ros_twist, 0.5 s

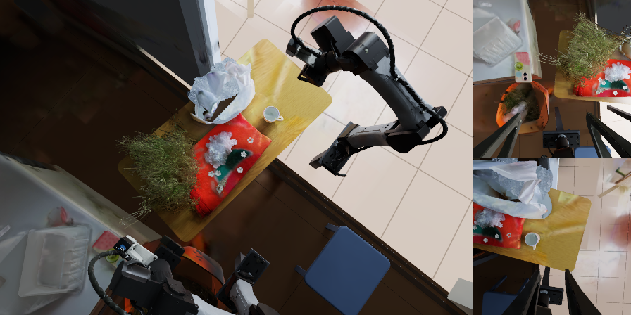R 275 -325 260, 40 6 -91, 14 -99 0, 36. L 274 352 300, 46 0 -89, -2 -100 -1, 93. Camera 183 116 1089, 10 -13 -99, -78 -63 0

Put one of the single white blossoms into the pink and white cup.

right_twist: {linear: {x: 0.011, y: 0.195, z: -0.142}, angular: {x: -0.05, y: 0.06, z: 1.07}}
right_gripper: {position: 0.036}
left_twist: {linear: {x: 0.000, y: 0.000, z: 0.000}, angular: {x: 0.00, y: 0.00, z: 0.00}}
left_gripper: {position: 0.093}
